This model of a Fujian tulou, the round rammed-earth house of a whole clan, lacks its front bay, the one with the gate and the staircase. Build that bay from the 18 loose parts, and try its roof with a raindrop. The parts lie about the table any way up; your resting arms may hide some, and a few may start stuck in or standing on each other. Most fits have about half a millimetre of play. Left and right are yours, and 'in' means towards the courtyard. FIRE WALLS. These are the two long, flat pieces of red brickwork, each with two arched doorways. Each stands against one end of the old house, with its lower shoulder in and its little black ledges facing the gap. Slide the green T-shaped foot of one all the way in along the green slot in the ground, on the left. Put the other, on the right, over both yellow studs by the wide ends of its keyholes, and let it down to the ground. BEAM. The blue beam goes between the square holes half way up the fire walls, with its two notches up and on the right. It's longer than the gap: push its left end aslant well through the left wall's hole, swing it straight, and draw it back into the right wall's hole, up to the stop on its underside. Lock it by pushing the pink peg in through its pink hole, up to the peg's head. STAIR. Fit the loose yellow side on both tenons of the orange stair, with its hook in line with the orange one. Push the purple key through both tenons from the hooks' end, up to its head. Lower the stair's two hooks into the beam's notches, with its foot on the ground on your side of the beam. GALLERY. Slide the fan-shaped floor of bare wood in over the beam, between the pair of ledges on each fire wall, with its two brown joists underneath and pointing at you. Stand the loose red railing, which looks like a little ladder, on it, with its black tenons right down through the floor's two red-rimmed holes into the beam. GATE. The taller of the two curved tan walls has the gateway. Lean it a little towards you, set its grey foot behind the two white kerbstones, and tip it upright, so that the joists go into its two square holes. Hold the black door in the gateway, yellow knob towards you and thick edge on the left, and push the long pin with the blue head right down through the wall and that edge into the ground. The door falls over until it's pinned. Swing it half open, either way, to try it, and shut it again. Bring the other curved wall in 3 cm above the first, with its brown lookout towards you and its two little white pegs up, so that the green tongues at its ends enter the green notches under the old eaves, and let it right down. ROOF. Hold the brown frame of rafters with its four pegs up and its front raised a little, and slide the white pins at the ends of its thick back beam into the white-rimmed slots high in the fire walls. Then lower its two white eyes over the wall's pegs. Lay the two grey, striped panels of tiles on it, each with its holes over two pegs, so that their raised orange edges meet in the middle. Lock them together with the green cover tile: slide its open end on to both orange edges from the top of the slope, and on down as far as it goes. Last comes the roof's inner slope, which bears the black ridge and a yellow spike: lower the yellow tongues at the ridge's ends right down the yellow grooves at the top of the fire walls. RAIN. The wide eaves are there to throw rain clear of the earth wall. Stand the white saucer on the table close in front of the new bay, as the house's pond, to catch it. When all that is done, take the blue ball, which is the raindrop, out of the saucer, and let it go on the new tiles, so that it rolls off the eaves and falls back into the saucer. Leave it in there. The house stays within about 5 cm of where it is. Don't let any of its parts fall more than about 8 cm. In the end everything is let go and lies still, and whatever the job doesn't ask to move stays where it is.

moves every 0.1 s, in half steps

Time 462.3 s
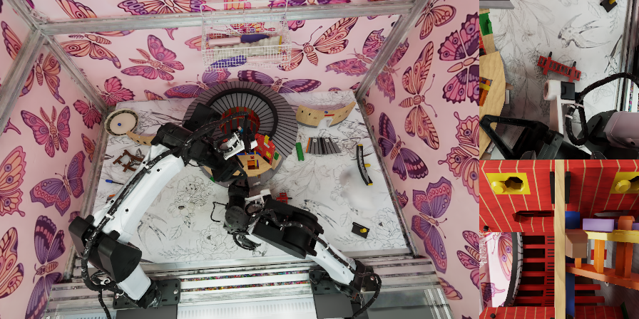C563 R500695337520501598500600499005 L500658320569573495529466411033

R492502505
R492502505
R492502505
R492502505
R492502505
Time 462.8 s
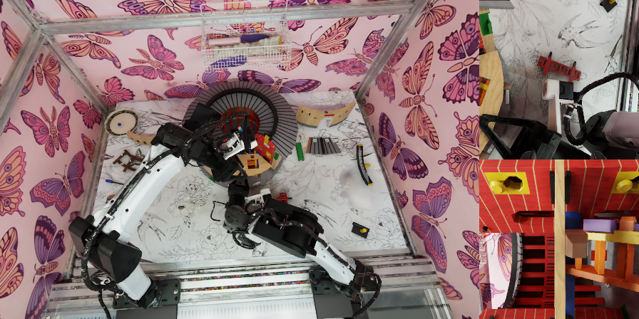C563 R500695337520501598500600499005 L500658320569573495529466411033

R492502505
R492502505
R493502506
R491502507
R491502507
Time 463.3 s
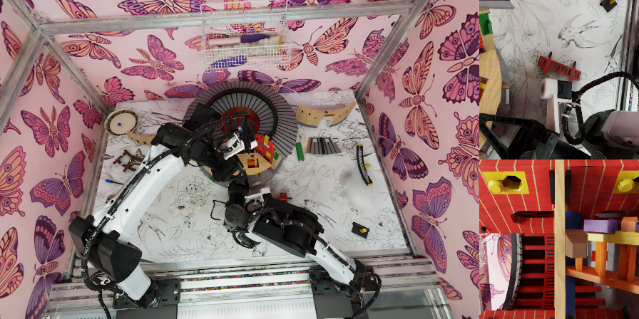C563 R500695338520501598500600499005 L500658320569573495529466411033

R491502507
R492500510
R491500512502494501496
R491500514
R491500514
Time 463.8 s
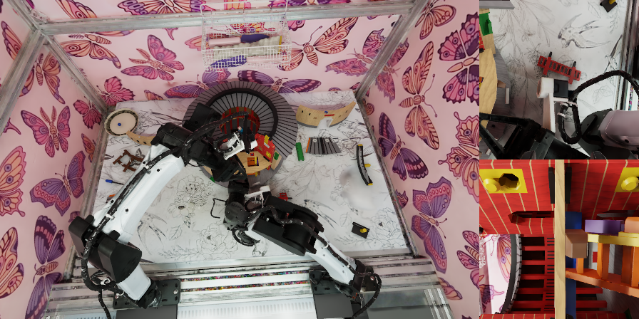C563 R500695340520500598500600500005 L500658320569573495529466411033

R491498512
R491496514502494501496
R493496514502494501496
R495494513
R496496511
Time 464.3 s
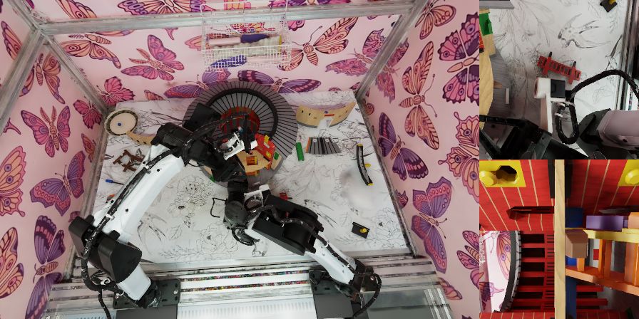C563 R499695341518500598500600500005 L500658320569573495529466411033

R496494509
R497496507
R499496508
R497498503
R496500499
R496500499
R494500498500498500496
R496500499
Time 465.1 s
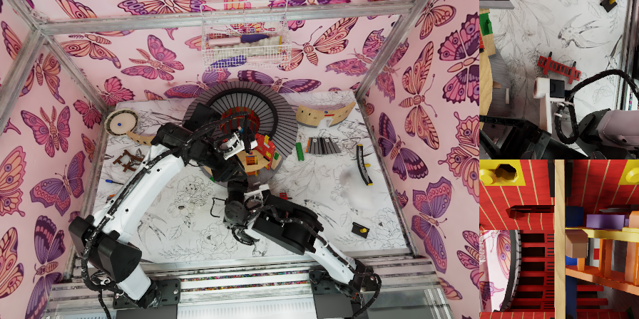C563 R499695341518500598500600500005 L500658320569573495529466411033

R496500499
R496500499
R496500499
R496500499
R496500499
R496500499
R496500499
R496500499
R496500499
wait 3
R496500499500498500514
R496500499500498500508
R498500499500498500505
R503498497
R505498498
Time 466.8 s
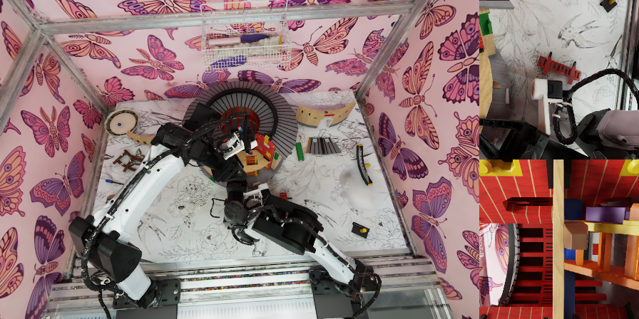C563 R498696341516500599501600500013 L500658320569573495529466411033

R507498498
R509498499
R507498498
R507498498
R506498489501504503500
R507496481501506503500
R504498472
R500500466
R499502470
